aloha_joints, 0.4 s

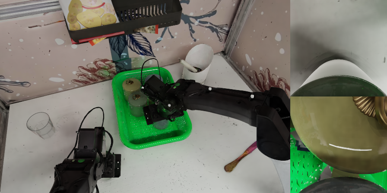R joints 34 128 104 -48 12 33, 442 -58 63, 36 -1 -93, -2 -100 1, 87. L joints -18 89 50 -28 1 -1, 322 198 63, 35 -12 -93, -31 -95 0, 79. Camera 68 131 717, 58 -19 -79, -32 -95 0
[-0.322, 1.556, 0.875, -0.491, 0.013, -0.009, 0.91, 0.595, 2.235, 1.824, -0.840, 0.215, 0.581, 1.00]

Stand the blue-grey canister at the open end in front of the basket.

[-0.321, 1.555, 0.868, -0.485, 0.013, -0.008, 1.00, 0.594, 2.235, 1.823, -0.839, 0.214, 0.581, 0.73]
